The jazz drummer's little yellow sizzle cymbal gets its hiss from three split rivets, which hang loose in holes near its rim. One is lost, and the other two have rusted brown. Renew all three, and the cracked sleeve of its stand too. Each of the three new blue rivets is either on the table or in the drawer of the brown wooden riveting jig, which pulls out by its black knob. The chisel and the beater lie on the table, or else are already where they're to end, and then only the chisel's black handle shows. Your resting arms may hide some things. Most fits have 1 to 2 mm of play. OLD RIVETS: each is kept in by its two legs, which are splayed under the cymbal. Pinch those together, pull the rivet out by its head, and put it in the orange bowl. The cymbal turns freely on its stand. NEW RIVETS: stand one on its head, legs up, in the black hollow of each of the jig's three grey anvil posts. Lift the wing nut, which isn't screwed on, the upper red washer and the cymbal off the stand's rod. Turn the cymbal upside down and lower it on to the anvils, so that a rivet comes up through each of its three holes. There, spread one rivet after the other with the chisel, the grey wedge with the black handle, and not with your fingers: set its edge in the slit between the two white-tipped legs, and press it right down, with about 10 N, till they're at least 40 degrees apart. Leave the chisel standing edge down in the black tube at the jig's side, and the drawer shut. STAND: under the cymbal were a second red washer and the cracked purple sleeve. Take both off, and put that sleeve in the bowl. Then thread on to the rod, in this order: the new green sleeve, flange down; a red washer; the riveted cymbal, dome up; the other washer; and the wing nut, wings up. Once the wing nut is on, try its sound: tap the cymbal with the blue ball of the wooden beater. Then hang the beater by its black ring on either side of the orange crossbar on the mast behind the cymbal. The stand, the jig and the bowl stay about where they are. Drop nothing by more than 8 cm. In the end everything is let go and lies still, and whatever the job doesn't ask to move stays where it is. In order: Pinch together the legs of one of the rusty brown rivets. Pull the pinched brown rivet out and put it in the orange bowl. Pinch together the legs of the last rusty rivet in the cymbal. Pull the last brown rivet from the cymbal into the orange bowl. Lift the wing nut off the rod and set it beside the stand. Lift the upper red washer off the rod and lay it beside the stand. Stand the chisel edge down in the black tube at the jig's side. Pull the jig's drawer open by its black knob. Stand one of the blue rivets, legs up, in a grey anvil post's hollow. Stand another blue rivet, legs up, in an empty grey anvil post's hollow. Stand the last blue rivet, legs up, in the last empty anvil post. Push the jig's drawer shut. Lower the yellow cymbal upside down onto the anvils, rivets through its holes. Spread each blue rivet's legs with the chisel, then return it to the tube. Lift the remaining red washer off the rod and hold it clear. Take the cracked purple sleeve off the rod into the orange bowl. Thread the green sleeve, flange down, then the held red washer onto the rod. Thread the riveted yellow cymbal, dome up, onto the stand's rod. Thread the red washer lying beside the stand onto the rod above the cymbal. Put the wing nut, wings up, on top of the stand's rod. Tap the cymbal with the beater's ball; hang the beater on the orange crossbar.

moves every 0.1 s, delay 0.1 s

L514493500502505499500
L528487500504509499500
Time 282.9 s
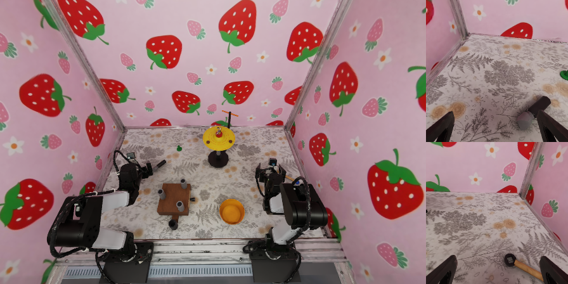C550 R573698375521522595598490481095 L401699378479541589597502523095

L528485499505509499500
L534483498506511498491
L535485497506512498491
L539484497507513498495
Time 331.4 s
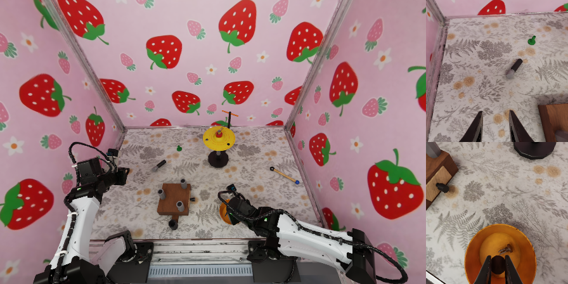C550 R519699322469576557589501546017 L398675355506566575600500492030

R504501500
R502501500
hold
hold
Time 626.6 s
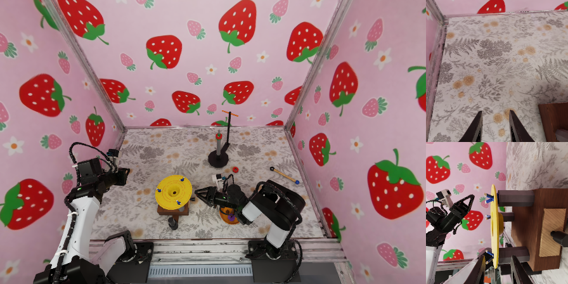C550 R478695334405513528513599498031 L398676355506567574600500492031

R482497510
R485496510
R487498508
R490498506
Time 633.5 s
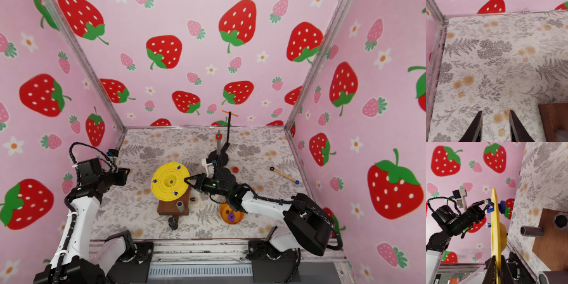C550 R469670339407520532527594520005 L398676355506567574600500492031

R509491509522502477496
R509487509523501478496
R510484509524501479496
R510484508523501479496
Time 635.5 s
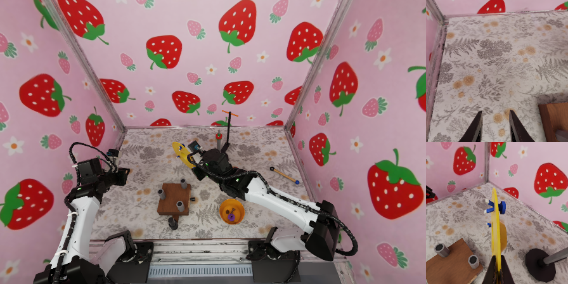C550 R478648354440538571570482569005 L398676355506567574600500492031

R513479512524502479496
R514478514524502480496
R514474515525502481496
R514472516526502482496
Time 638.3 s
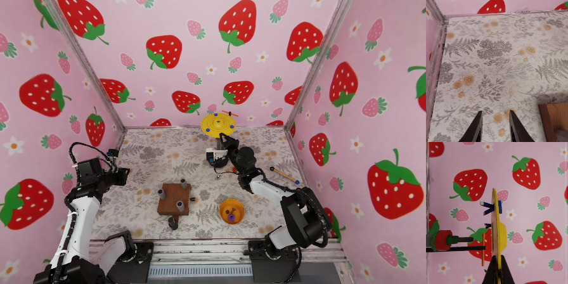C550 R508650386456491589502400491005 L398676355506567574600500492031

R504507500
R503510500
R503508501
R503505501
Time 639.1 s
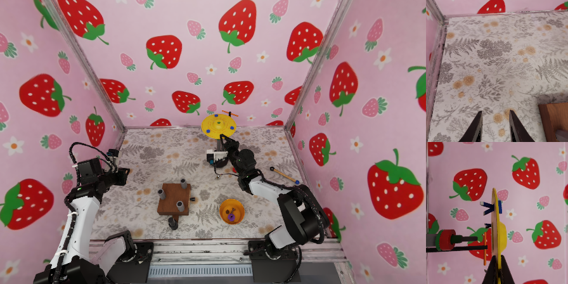C550 R508652386456489589502401489005 L398676355506567574600500492031

R501502501
hold
hold
hold
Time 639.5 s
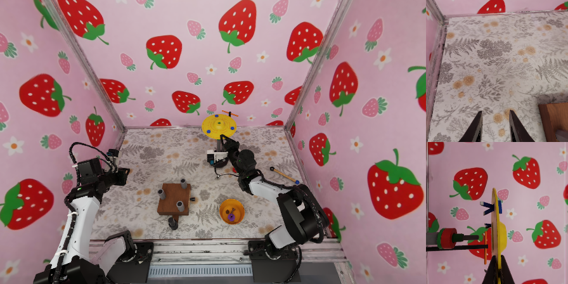C550 R509652386456489589502401489005 L398676355506567574600500492031

hold
R501506499501500501496
R501512498502499502496
R501522498501499501496
R500525499499499501496
R499519499499499501496
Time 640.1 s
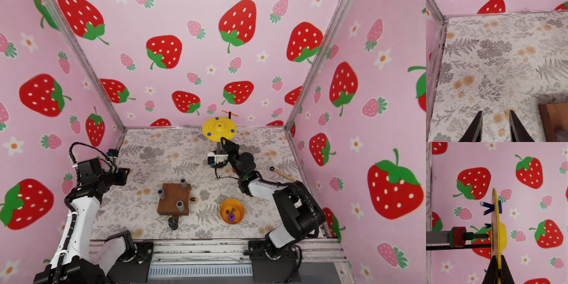C550 R509658386456490589501401489005 L398676355506567574600500492031

R500508499
R500502499503499503496
R500502499503499503496
R499506499502499502496
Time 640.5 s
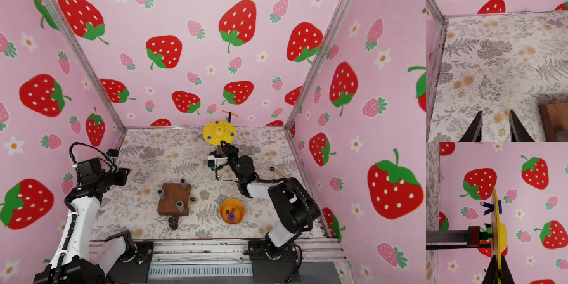C550 R509663386456490589501401489005 L398676355506567574600500492031

R499508498
R499507499
R499506499
R499507499500500501496
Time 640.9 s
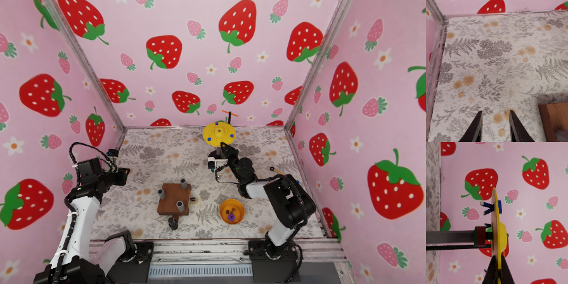C550 R509666386456489589501401489005 L398676355506567574600500492031

R500507499
R499506499
R499503499
hold
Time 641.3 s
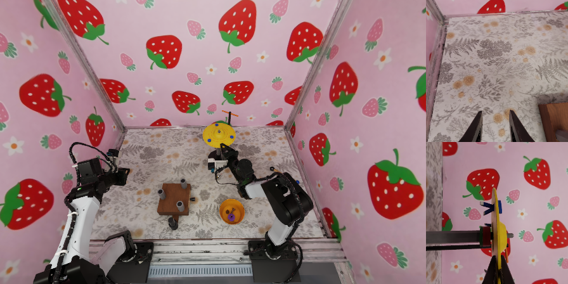C550 R509668386456489589501401489005 L398676355506567574600500492031

hold
hold
hold
R499501499
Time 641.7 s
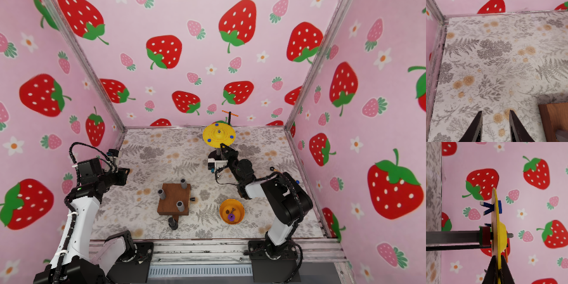C550 R509668386456489589502401488005 L398676355506567574600500492031

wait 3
R499501500
R499502499498500501496
R499503499
R500504500
R500505500
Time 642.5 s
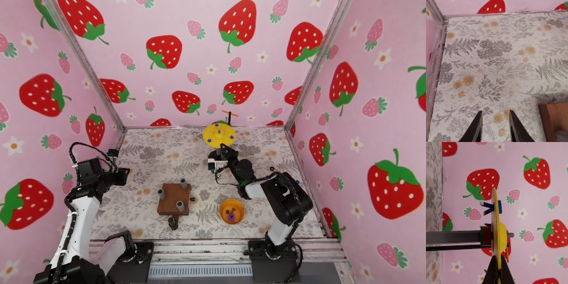C550 R509669386456489589502401489005 L398676355506567574600500492031

R500506500
R500508500
R500508501
R500504501
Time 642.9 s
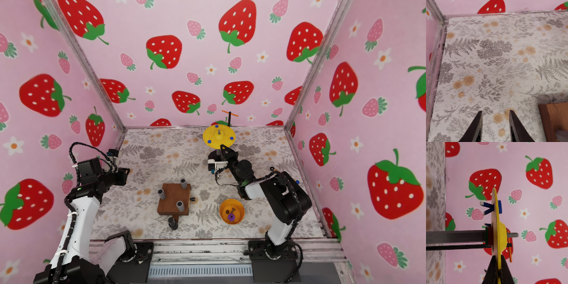C550 R509671386456491589502400491005 L398676355506567574600500492031

hold
hold
hold
hold
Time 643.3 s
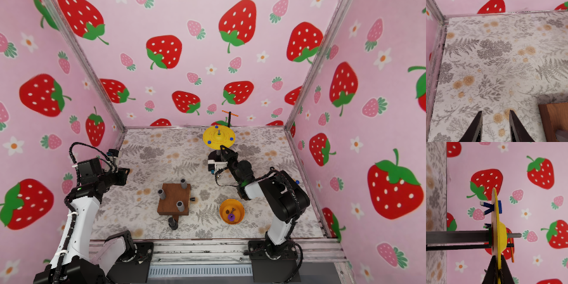C550 R509672386456490589502400490005 L398676355506567574600500492031

hold
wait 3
R500503500
R499506500
R499509499
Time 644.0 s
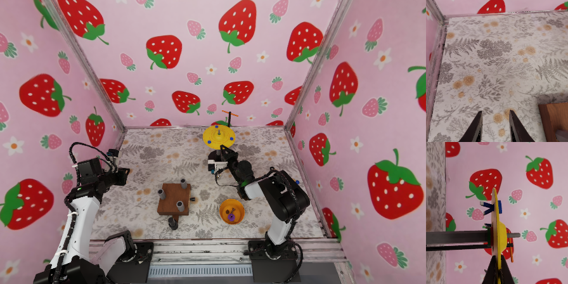C550 R509672386456490589503401490005 L398676355506567574600500492031

R499509499
R499506499
R499502499
hold
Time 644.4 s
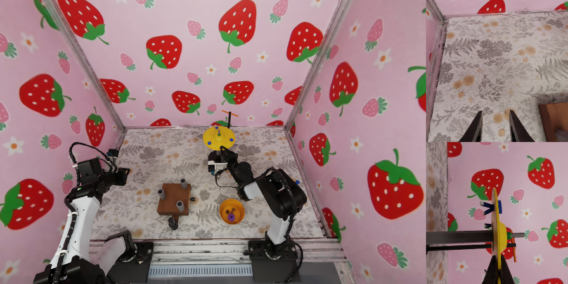C550 R509674386456490589502401490005 L398676355506567574600500492031

hold
R499501499500500499516
R499501499500500499516
R499502499500500499513
R498508500498500498500
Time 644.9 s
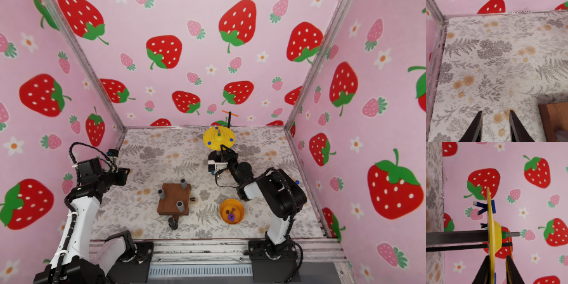C550 R509671386456487589504401487020 L398676355506567574600500492031

R499509500497500498500
R499509501497500498500
R499509501497500498500
R499508501497500498500
R499508501497500498500
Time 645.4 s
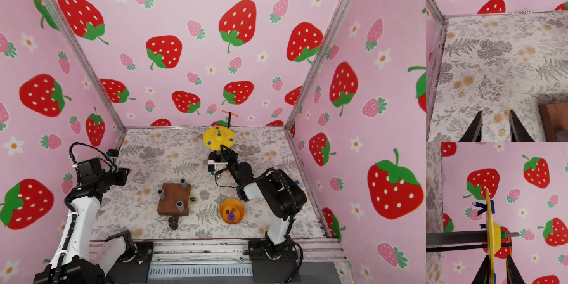C550 R509672386456487589504401487020 L398676355506567574600500492031

R499507500498500498500
R500505500
R500504500
R500503500
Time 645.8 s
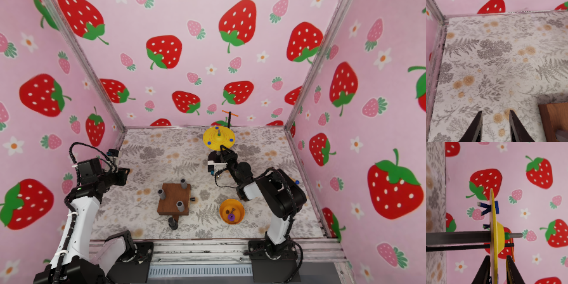C550 R509673386456489589502401489020 L398676355506567574600500492031

hold
hold
hold
hold
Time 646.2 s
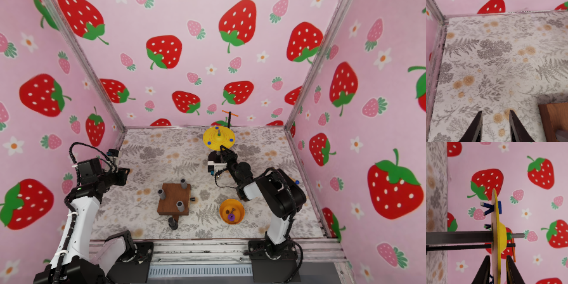C550 R509674386456490589502401490020 L398676355506567574600500492031

hold
R507501487
R513503475
R516504473497501504500
R515495479496502510500
R513491491493503516500
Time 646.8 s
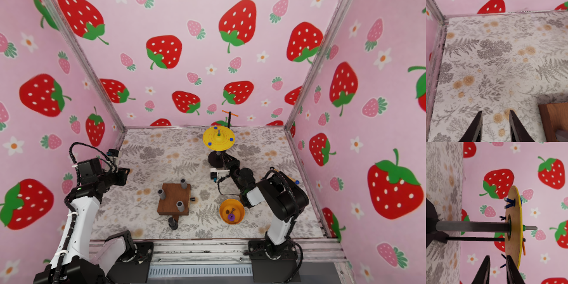C550 R512681379456498590499400497020 L398676355506567574600500492031

R512496497489504520500
R512503501485505521505
R514509502482506522505
R515512503481507522507
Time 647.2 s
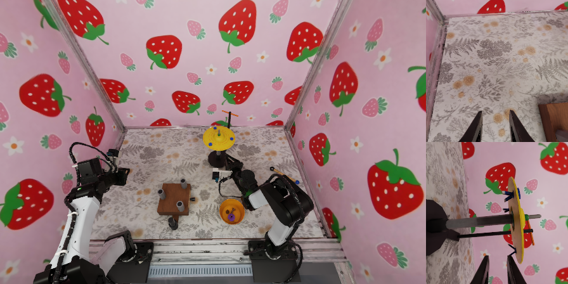C550 R515683378460503592515402510024 L398676355506567574600500492031

R514512503481507522505
R514513503481507522506
R515513503481507522500
R515512503481507522506
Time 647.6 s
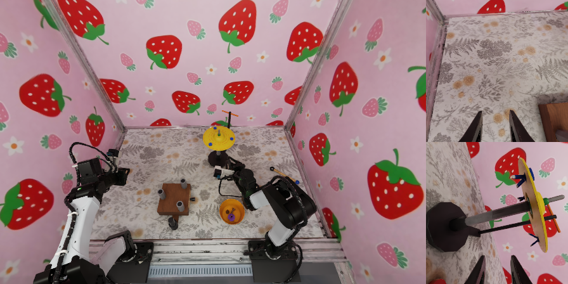C550 R518689378464514592531408526031 L398676355506567574600500492031

R514511503481507522500
R513510503481506523506
R511509503481506523500
R509508504482505523506
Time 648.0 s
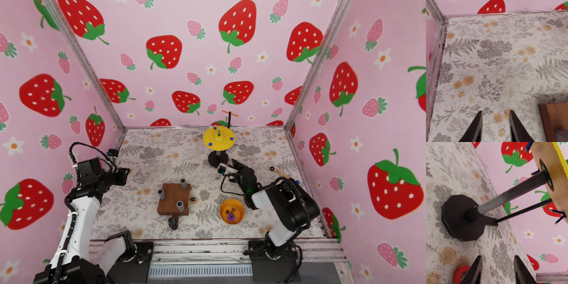C550 R523696377468527591548422540038 L398676355506567574600500492031

R507506505482505523500
R506505506483505523506
R506504506483505524500
R506505505483505524506
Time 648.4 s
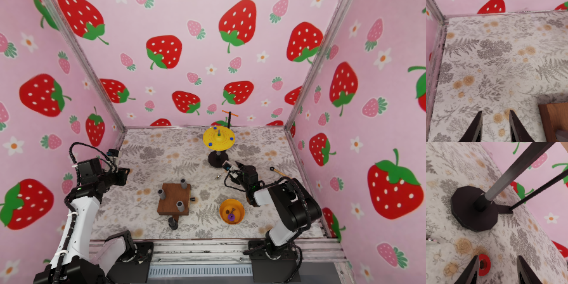C550 R526703378468539586563440550045 L398676355506567574600500492031

R505506505482505523500
R504508504482504523500
R504509504482504522500
R502507503486503517500
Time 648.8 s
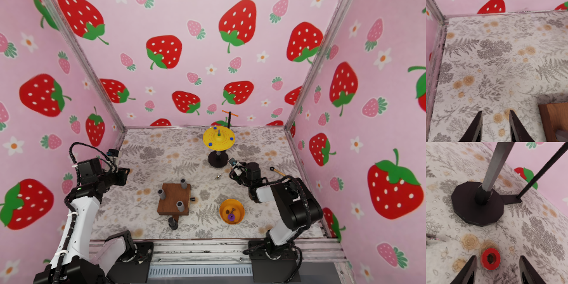C550 R530708378465549580577465554050 L398676355506567574600500492031

R501506503487502516500
R500504503489502515500
R501502505490502514500
R501501505492502512500
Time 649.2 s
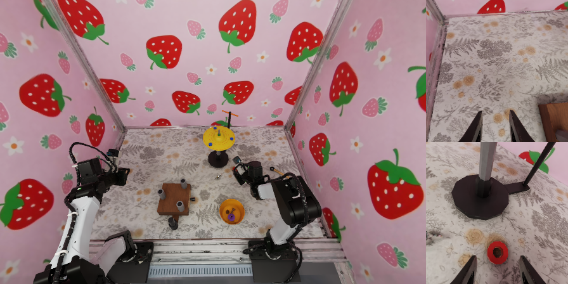C550 R531711378463554575581479555050 L398676355506567574600500492031

R500500505492502512500
R501500505492502512500
R502500505492502512500
R501498506493501511500
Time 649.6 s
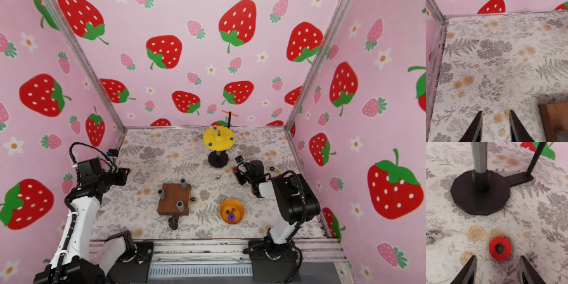C550 R532714378460557571584491554050 L398676355506567574600500492031

R499496505496501508500
R498494505498500506500
R498493505500500505500
R498492505500500504500
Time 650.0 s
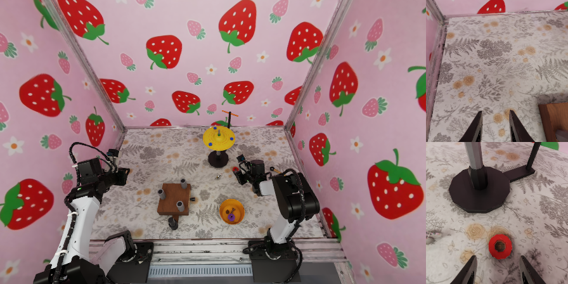C550 R533716377458559569585498553050 L398676355506567574600500492031

R499492506501500504500
R499492506501500504500
R499492506501500503500
R499494505
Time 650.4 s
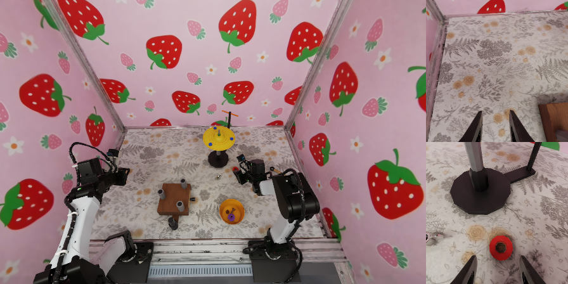C550 R532715378457558569585499553050 L398676355506567574600500492031

R499497502
hold
hold
hold
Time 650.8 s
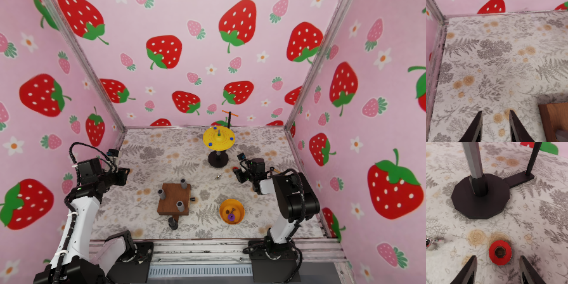C550 R532714379456557569585500553050 L398676355506567574600500492031

R499506504501500500500
R497511508
R496512510503500500500
R496508511504500500500
R495502512506500500500
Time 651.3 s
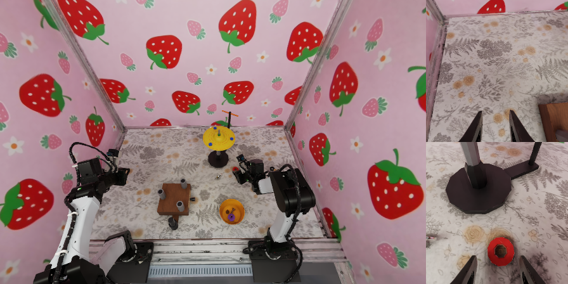C550 R532719379456560567585502553050 L398676355506567574600500492031

R496500512505500500500
R497498510505500500500
R497499508504500500500
R497501506503500500500
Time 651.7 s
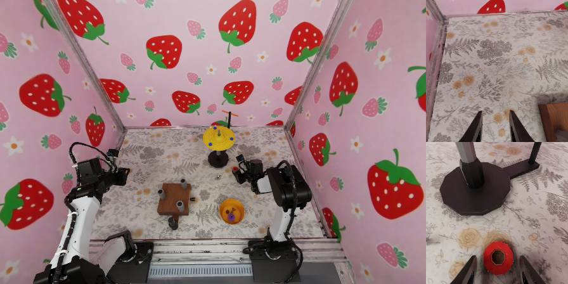C550 R532721381456558568585501553050 L398676355506567574600500492031

R497504506
R497505505
R497502505
R497498504
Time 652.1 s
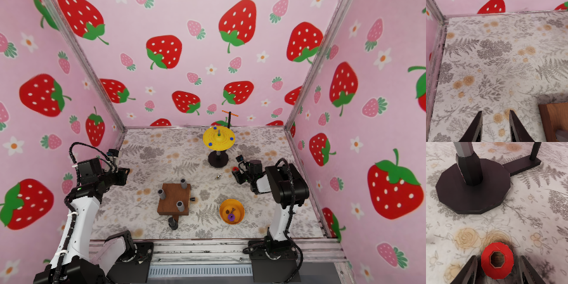C550 R531723382456558568585502553050 L398676355506567574600500492031

R497497504
R497497503
R497497503502500499495
R497498503502500499495
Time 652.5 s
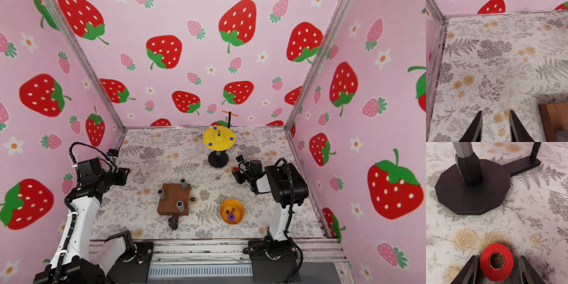C550 R531723382456558568585502553049 L398676355506567574600500492031

R498498503502500499494
R498499502501500500494
R499500501501500500494
R500500500500500500494
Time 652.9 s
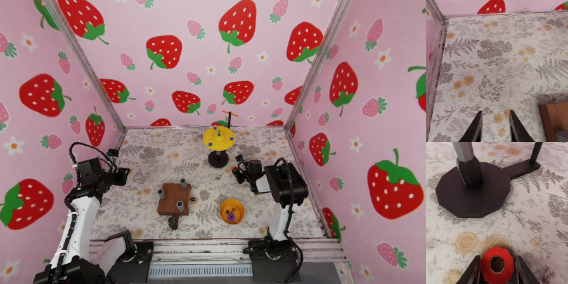C550 R531723383456557569585501553041 L398676355506567574600500492031

R500500500500500500494
R500500500500500500494
R500500499500500500494
R500500499500500500494
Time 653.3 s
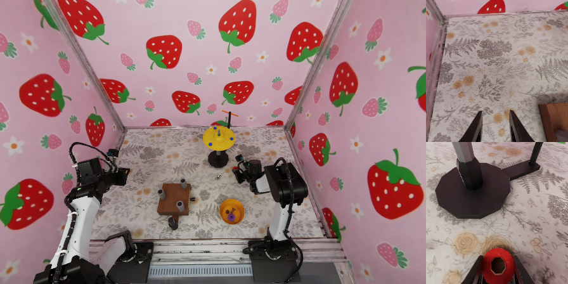C550 R531723383456557569585500553034 L398676355506567574600500492031

R500500500500500500495
R500500499500500500495
R500500499500500500507
hold
hold
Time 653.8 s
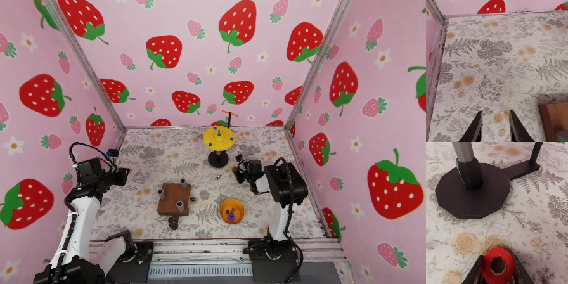C550 R531723383456557569585500553034 L398676355506567574600500492031

hold
R500486499500500500505
R500472498
R501454493
R502440490
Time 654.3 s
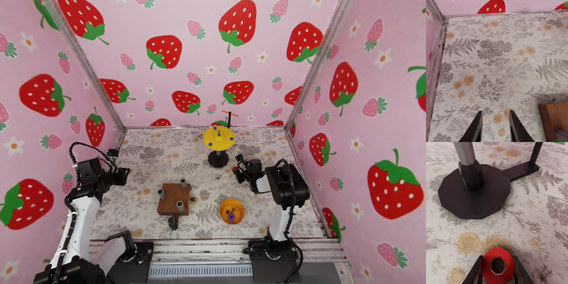C550 R531719383456557569585500553034 L398676355506567574600500492031

R502436486
R502440483496501499500
R499444483493502499500
R496446484491502499500
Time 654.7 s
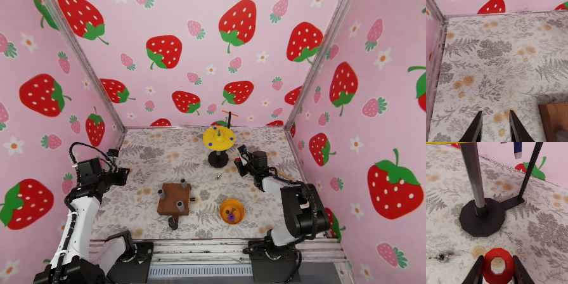C550 R530692381456551574585497553034 L398676355506567574600500492031

R492446491491503499500
R489447496491504499500
R484450505492505499500
R481453511492506499500
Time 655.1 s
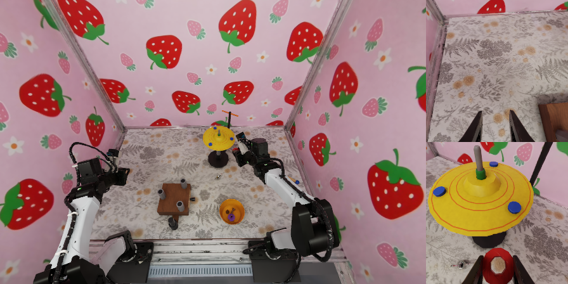C550 R526673382456551574585498552034 L398676355506567574600500492031

R477461521492507498500
R475470528491508498500
R474477533491509498500
R474477536492509498500
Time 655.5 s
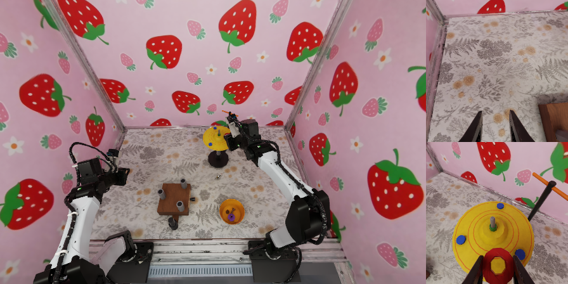C550 R514656392458552574587500550034 L398676355506567574600500492031

R482488527494508498500
R491499516495507498500
R500511506494505497500
R501510505495504497500
